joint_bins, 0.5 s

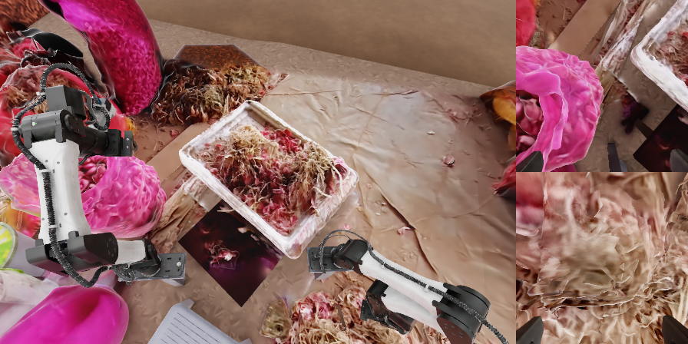R joints -138 144 19 62 1 -115, -192 -475 169, -35 -29 -89, -33 -85 40, 89. L joints 12 76 97 -85 7 12, 269 347 650, 46 -2 -89, -3 -100 1, 94. Camera -174 -36 1244, 50 -1 -86, -4 -100 -1

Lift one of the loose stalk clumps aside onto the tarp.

104 129 139 104 143 136 238 128 128 128 128 128 128 255
